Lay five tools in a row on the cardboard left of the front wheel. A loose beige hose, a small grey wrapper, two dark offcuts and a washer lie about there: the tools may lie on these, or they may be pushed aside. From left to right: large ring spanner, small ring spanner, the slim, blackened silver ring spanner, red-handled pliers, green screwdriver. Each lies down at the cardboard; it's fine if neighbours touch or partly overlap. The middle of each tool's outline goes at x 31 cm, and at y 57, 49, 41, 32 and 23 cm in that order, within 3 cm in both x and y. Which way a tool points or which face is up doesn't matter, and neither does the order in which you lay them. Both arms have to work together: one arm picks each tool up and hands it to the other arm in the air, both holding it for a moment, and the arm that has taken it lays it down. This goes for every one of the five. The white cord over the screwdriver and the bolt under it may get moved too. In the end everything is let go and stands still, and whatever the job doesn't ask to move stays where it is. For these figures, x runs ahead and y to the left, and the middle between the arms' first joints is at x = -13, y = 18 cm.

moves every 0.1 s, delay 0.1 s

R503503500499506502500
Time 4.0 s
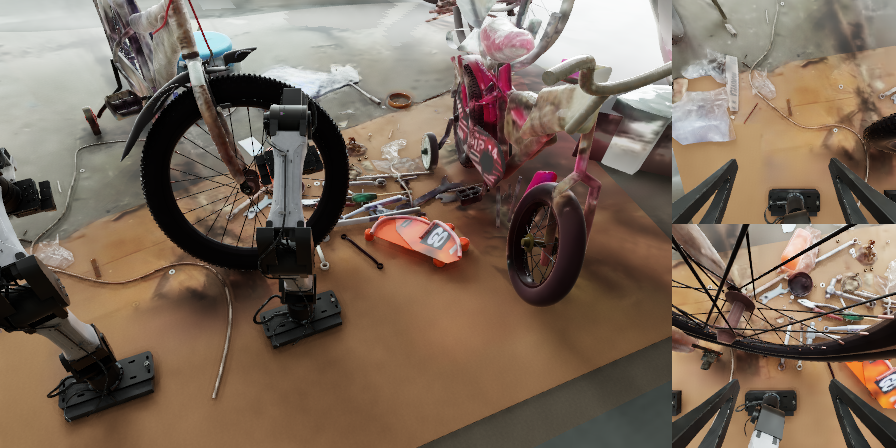C546 R469672454484589542593499537095 L333670420482588544592499540095

R506505499498512505500
R512511497496521508487
R517514495495528510487
R521518494495535513480
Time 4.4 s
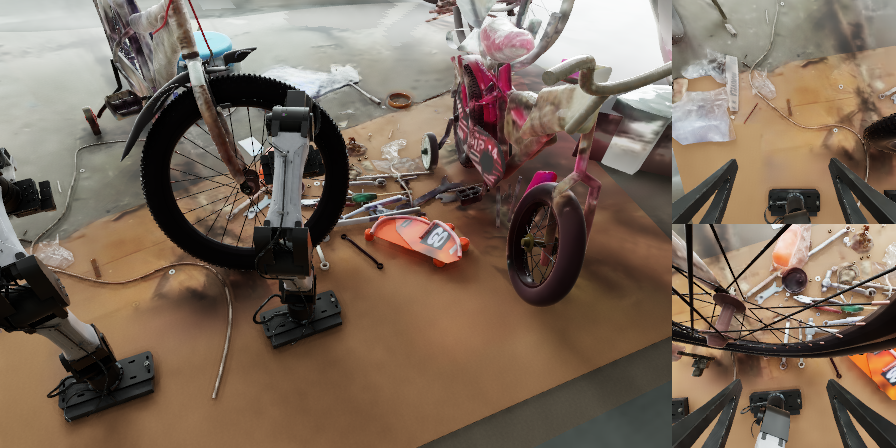C546 R472674454486590542597503524086 L333670420482588544592499540095

R523520493494539514487
R525523494494541515481
R525523495494542516487
R526525498494542516481
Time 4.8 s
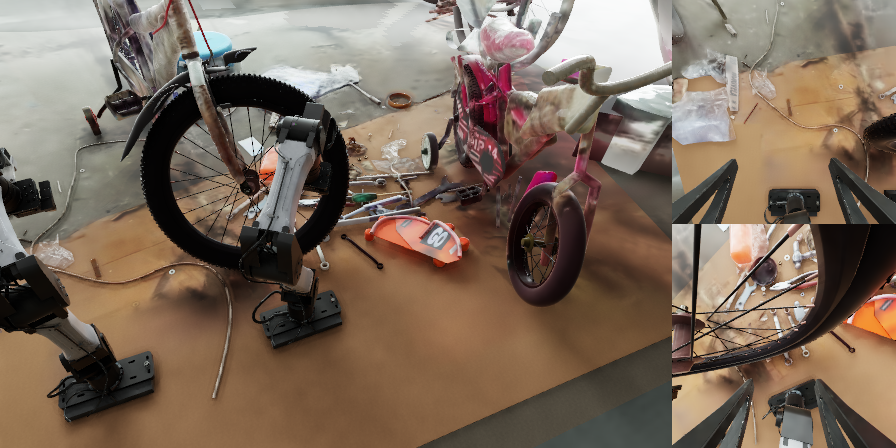C546 R481681451493592539597515483062 L333670420482588544592499540095

R525525500495542516487
R526527502494542516481
R527529503494542516487
R528532504493543516483
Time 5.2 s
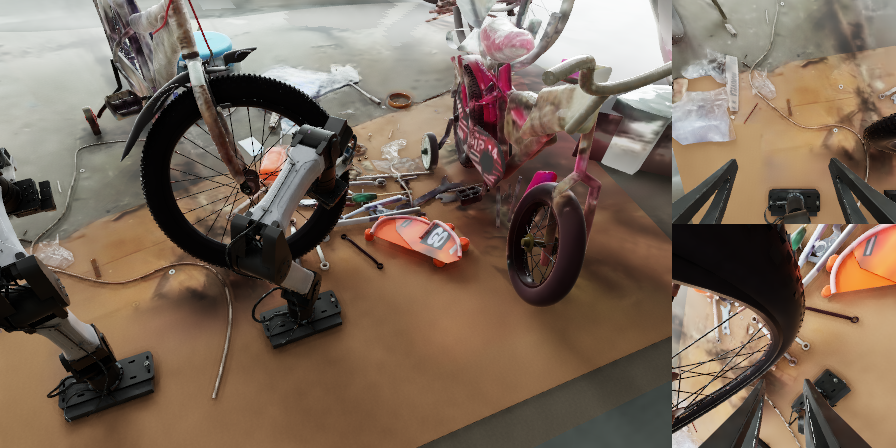C546 R491690450497594535578524442038 L333670420482588544592499540095

R528533504494543516489
R528533504494543516494
R529532504494543516500
R529534503494543516500
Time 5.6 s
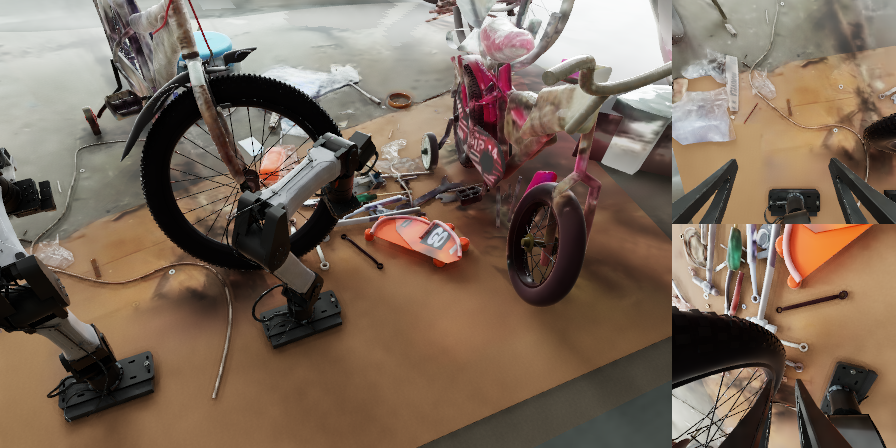C546 R501701450496596528540527413025 L333670420482588544592499540095

R529535502494543516500
R529536500494544516500
R529536500495544516500
R528537499495544516500
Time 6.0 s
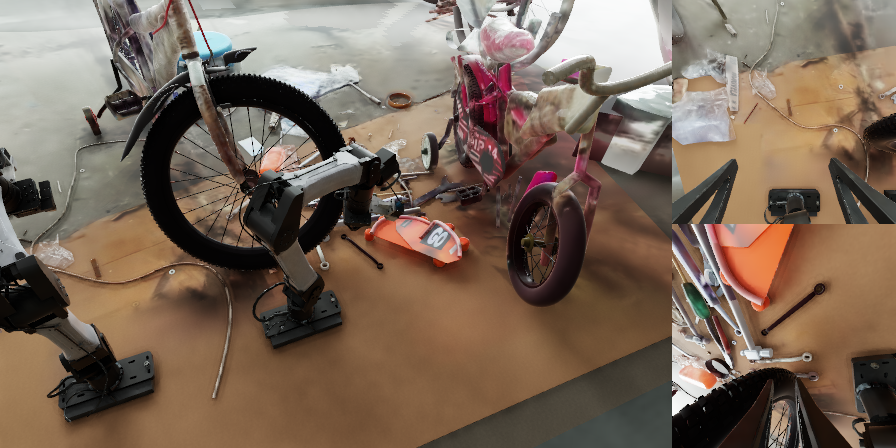C546 R511712450492597523495522403025 L333670420482588544592499540095

R526537498494544516500
R523535496494540515500
R520533495494537515500
R515528494495532513500
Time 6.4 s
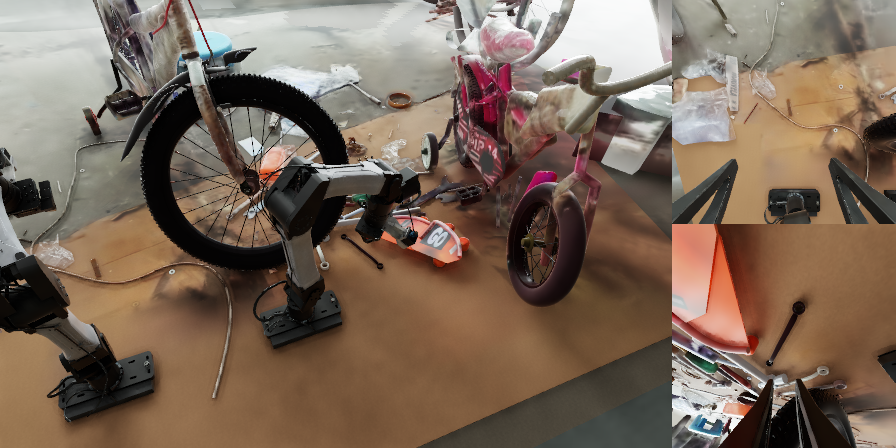C546 R521724449488597521452513413025 L333670420482588544592499540095

R511524494495527512500
R505518494496519510500
R500515493496514509500
R497509494497508507500
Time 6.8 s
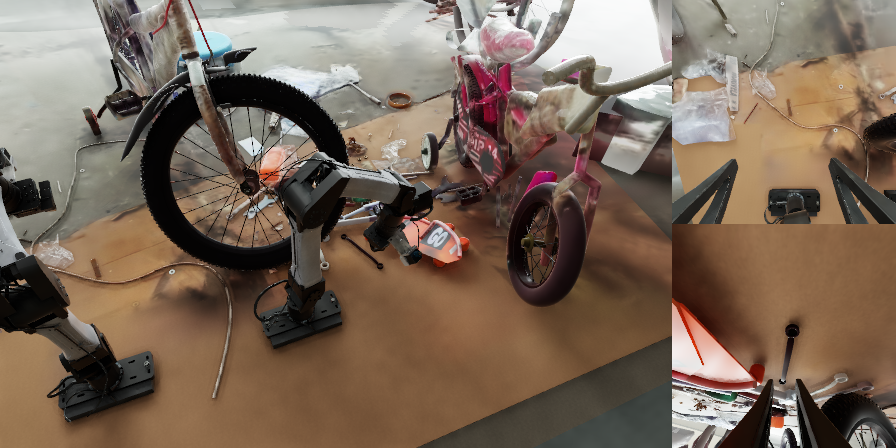C546 R526731448485597521431505428025 L333670420482588544592499540095

R494505495497505506500
R493504495497503505500
R492503495498502505500
R492503495498501505500
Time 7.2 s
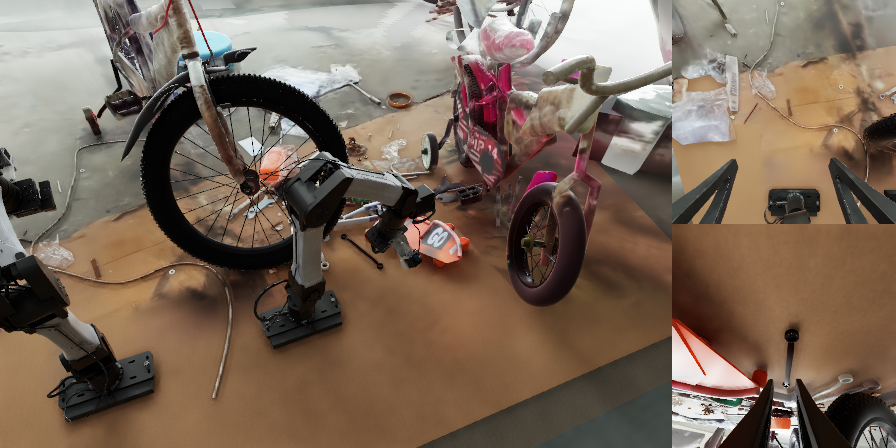C546 R527732447484596521427503431025 L333670420482588544592499540095

R492503495498501505500
R492503495497501504500
R492502496498500504500
R494501496498500503500
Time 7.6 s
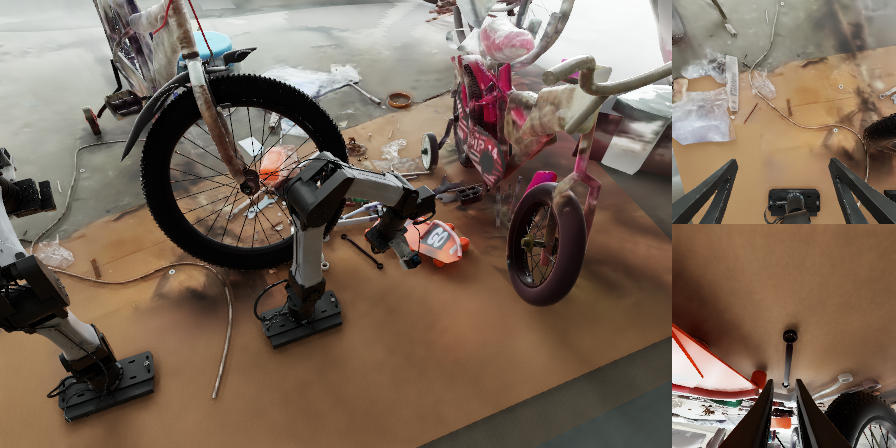C546 R526733447483596521427502432025 L333670420482588544592499540095

R495501497
R497501498
hold
hold
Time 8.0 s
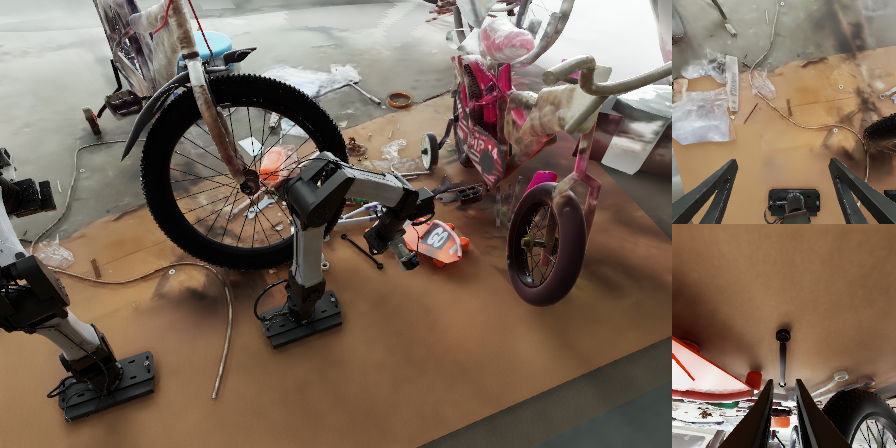C546 R525733446480596520426499432025 L333670420482588544592499540095

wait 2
R505505503501500498500
R509511505502499496500
R511519504502500496500
R513524503502500496500
R510524503502500496500
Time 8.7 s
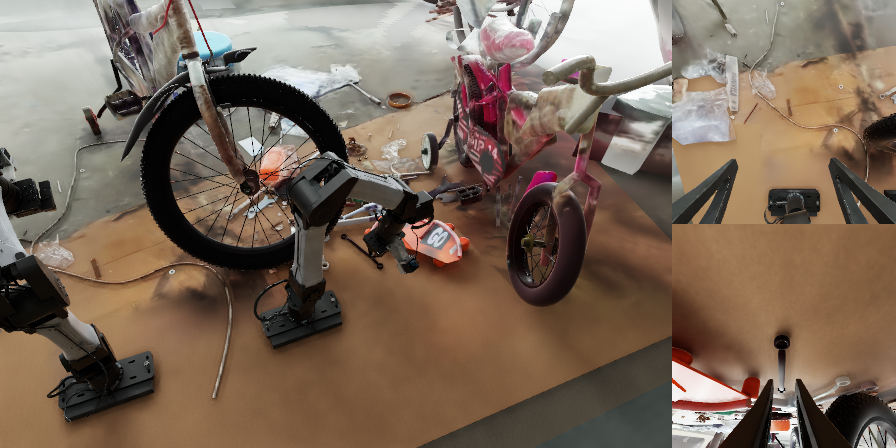C546 R525737446480596519426498432025 L333670420482588544592499540095

R508522503502500496500
R506517504502500497500
R505513504501499497500
R505507504
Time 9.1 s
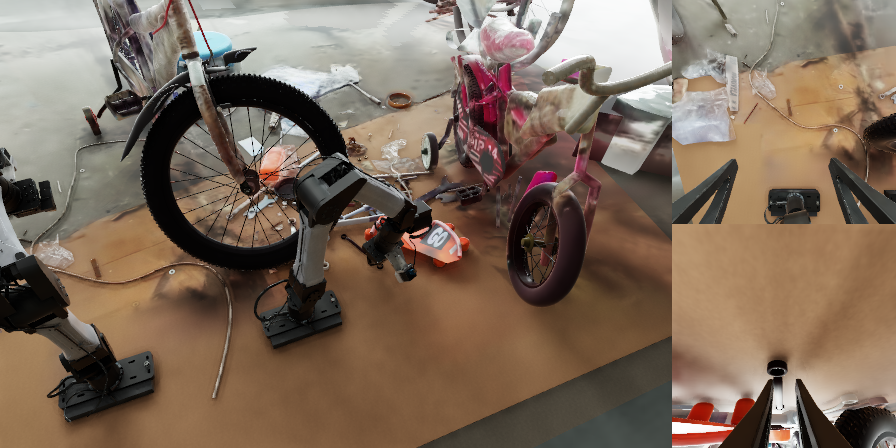C546 R524744445479596519426497433025 L333670420482588544592499540095

R505503503
R505502502
R505502503
R505502503501500498487
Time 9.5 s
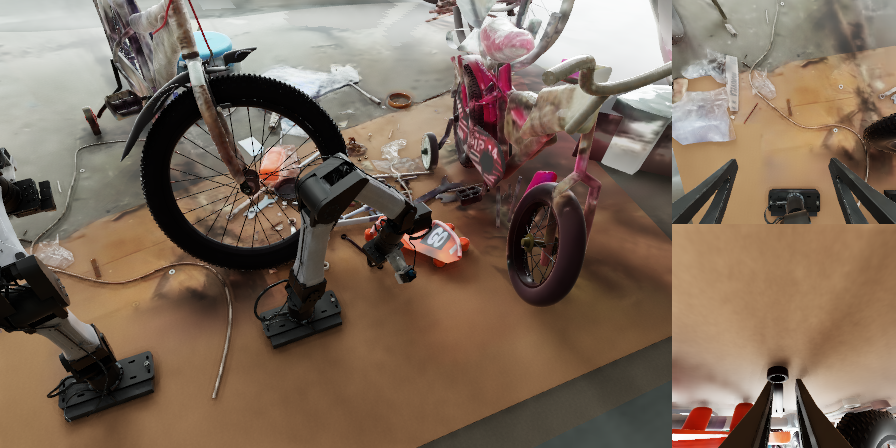C546 R524745445479596519426497433025 L333670420482588544592499540095

R505502503501500498487
R504502502501500498482
R503501501501500499488
R502501501500500499492
